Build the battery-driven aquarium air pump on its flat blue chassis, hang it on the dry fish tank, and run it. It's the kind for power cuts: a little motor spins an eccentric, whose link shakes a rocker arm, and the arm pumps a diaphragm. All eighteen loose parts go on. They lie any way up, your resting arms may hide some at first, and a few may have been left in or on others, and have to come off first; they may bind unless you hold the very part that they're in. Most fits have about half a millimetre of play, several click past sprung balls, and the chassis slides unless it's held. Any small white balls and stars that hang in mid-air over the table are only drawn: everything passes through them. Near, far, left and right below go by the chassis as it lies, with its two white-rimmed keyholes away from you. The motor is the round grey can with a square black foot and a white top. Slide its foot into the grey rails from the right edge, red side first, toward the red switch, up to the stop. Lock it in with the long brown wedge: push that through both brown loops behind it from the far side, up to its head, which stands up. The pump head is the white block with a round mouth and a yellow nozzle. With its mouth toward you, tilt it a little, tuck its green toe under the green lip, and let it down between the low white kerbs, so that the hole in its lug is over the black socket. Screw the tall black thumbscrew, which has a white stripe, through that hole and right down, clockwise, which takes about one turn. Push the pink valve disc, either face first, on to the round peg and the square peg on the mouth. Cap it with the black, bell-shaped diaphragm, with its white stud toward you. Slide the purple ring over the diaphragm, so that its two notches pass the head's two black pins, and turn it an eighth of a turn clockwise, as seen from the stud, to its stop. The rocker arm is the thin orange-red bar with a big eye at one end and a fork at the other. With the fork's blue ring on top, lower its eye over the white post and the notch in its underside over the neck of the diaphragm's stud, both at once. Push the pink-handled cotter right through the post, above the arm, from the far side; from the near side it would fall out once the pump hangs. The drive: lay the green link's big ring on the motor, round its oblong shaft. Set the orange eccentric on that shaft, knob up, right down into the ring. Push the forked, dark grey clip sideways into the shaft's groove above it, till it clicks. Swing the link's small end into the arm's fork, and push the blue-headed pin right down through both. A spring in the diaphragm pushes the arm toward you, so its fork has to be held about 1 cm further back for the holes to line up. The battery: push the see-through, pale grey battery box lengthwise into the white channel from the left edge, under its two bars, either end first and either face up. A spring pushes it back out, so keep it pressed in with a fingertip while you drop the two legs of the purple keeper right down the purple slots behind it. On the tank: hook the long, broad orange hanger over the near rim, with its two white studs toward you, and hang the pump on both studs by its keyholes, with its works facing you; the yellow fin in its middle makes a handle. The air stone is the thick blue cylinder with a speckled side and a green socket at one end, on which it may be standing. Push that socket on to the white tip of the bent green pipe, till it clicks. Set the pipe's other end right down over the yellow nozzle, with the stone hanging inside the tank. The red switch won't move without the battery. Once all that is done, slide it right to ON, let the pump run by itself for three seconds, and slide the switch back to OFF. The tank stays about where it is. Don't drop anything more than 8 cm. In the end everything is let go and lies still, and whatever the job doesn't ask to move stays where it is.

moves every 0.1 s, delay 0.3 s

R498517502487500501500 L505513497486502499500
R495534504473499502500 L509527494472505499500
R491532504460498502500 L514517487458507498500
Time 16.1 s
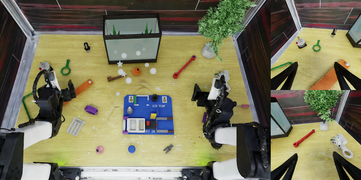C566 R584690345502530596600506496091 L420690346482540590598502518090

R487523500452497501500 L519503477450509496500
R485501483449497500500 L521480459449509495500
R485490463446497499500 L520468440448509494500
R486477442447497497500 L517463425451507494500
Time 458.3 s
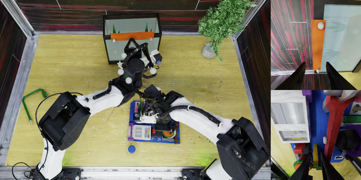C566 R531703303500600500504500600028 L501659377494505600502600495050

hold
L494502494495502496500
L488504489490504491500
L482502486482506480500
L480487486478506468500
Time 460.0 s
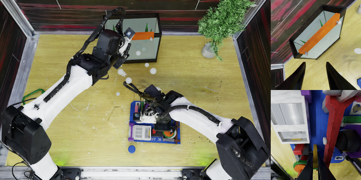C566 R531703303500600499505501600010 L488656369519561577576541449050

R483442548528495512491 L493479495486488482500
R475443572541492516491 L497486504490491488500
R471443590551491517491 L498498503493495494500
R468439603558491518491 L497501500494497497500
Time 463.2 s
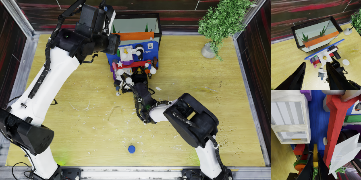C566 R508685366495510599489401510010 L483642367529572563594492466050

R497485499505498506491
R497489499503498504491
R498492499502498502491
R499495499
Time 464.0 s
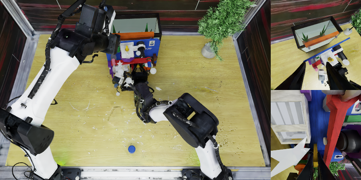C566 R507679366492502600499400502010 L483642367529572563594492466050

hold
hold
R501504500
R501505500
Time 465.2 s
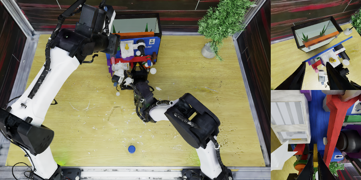C566 R506675367492499600502400499010 L483642367529572563594492466050

R502531509497503496491
R501527509497503497491
R501522510498503498491
R501521511499503498491
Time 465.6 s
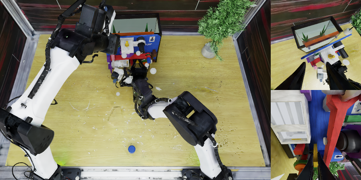C566 R506676370493499600502400499010 L483642367529572563594492466050

R502524511498504498491
R503526509498503497491
R503525506498503497491
R503522504498502497491
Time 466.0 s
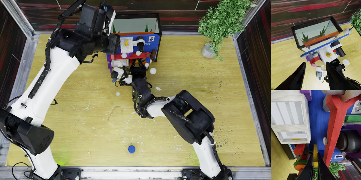C566 R506677372494498600502400498010 L483642367529572563594492466050

R502519504498502498491
R502518504498502498491
R502518504498502498491
R502517503
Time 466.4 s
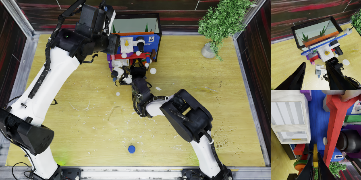C566 R506679373495499600502400499010 L483642367529572563594492466050

R502513501
R502505501
hold
R500496500
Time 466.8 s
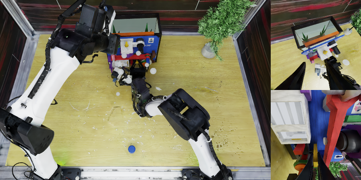C566 R506683374497500600500400500010 L483642367529572563594492466050

R500496500
R499496500
R499497500
R499497500
R500497499
R500498499
hold
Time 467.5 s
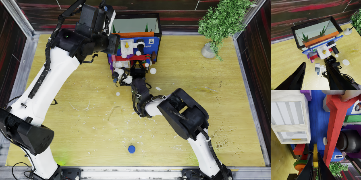C566 R507684374497501600500400501010 L483642367529572563594492466050

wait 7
R500498500
R501497500501500501491
R500497500
R500497500
hold
hold
hold
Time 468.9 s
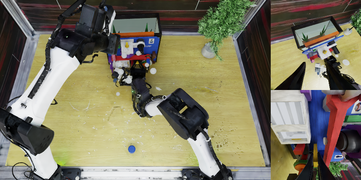C566 R507684374497500600500400500010 L483642367529572563594492466050

hold
R500499501
R500499503
R500499504
R500499506
R499498507
R498498508
R498499507
R498502505
R498503505
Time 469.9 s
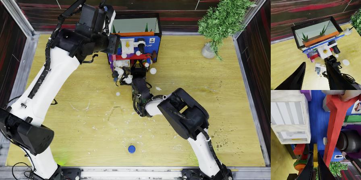C566 R507683374498499600501400499010 L483642367529572563594492466050

R498503505
R498503505
R499503504
R499504504
R500506502
R500507501
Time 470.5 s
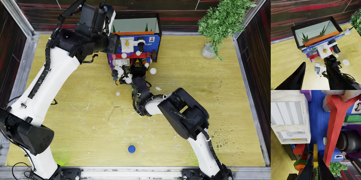C566 R507682375498499600501400499010 L483642367529572563594492466050

R500507500
R500507500
R500506499
R500505499
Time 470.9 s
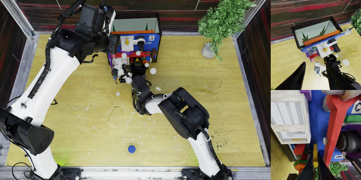C566 R506681376497498600502400498010 L483642367529572563594492466050

R500504499
R499502499
R499501499
R500501499
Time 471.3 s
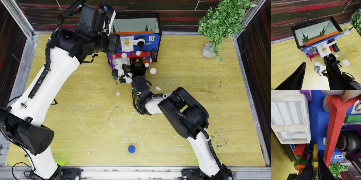C566 R507682377497499600501400499010 L483642367529572563594492466050

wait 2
R499501501
R500501502
R499502504
R499501506
R499500506
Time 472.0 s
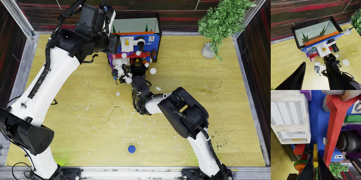C566 R507683377497500600501400500010 L483642367529572563594492466050

R500500504
R500500502
hold
hold
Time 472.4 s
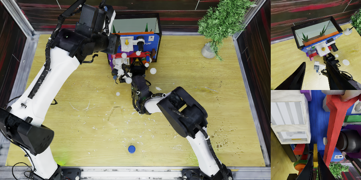C566 R506683378497499600501400499010 L483642367529572563594492466050

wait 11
R500501500
R500503501
R500504501
R500505501
R501502501
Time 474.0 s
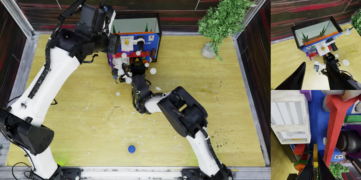C566 R506684378497500600501400500010 L483642367529572563594492466050

R501500500
R501500500
hold
R501502500501500500514
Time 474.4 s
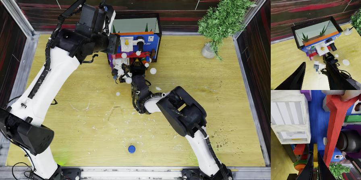C566 R506685378497500600501400500010 L483642367529572563594492466050

R501503500501500500505
R500504499
R498505498500499499495
R498505498
R498506497
R499506497
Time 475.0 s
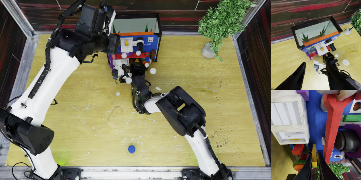C566 R506685378497499600501400499015 L483642367529572563594492466050

R499506498
R500506498
R500506498
R499506498
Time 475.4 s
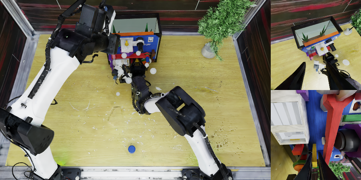C566 R506686378497499600502400499015 L483642367529572563594492466050

R500506498
R500506498
R501505499
R501505499
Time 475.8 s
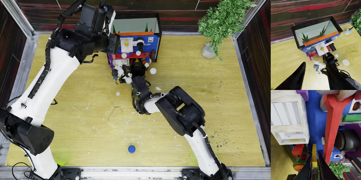C566 R506686378497498600502400498015 L483642367529572563594492466050

R501507499499500498504
R500509498
R501512499
R501514499498500497500
R501514499497500497500
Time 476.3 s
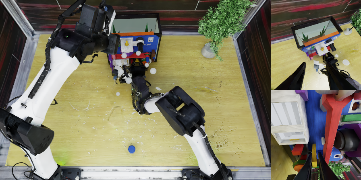C566 R506685378497497600503400498017 L483642367529572563594492466050

R500514499496500496500
R501514500496500496500
R501514500496500496500
R501514500496500496500
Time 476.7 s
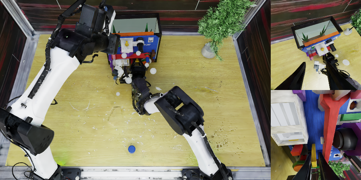C566 R506685378497495600504400496018 L483642367529572563594492466050

R500514499496500496500
R500514499496500496500
R500514499496500496500
R501514500496500496500
R501513500496500496500
R501513500496500496500
R500513499496500496500
R500513499496500497500
R501512499496501497500
R501511500496501497500
R501508500497500498500
R501505500
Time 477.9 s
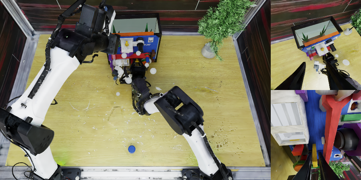C566 R506686378497496600503400496018 L483642367529572563594492466050

R500505500
R500505499
R500505499
R501505499
R501505500
R501504500
R500504499
R500504499
R500504499 L490507503500501505500
R501504500 L480514506499503510500
R502500491499501499500 L462526510497504516495
R503496483500502500500 L448538512495505522495
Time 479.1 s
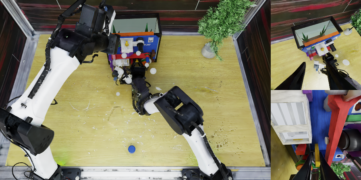C566 R506687378497497600502400497018 L483642367529572563594492466050

R504496473 L440547509491506525494
R503496466 L437550506489507526500
R500498463500501501500 L437548501487508525495
R497499463500500500500 L437547496486509524500
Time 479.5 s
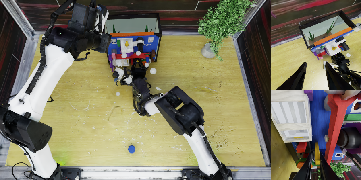C566 R507687376496498600501400498019 L471647372521575563593503464045

R492478476502499506500 L437545492485510523495
R489455488506498512500 L436545488484511522500
R471447487498492518510 L437544484482512521495
R454450480488485522510 L437544480480513520500
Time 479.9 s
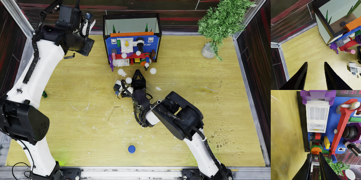C566 R507697364495507600493401507019 L451660375506584554589520459040

R441463464478480523512 L438543476479514518500
R438477453470479522507 L439542471478514516500
R448491444464482518510 L440541466476515514500
R457496439461486516507 L441540463475515512500
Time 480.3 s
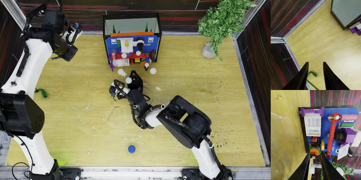C566 R500691359486517598500401517030 L430672373494591542581529449035

R471496433460492513509 L444539458474516510500
R479494429460496511505 L446539454473517508500
R490492427460500508507 L449537450472517505500
R498490426461503506505 L451535448472517503500
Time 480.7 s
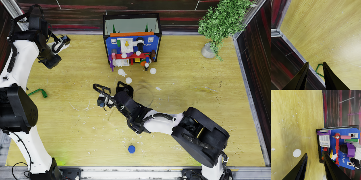C566 R486693341466548581505415553042 L409683367485595526571528436035

R508488427463507503500 L459531448474515500500
R513486428465509500500 L466527450476513499500
R519482430467511497500 L478521457480510497500
R523480431468513495500 L486517464483508497500
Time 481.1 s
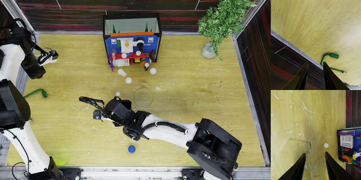C566 R485697318466577553505445583050 L391693356481598508562518423035

R528477435471515492500 L496512473487506497500
R530475437473515490500 L502508479489504497500
R526475446478514490500 L506506482491503497500
R521476454482513491500 L506505483491502497500
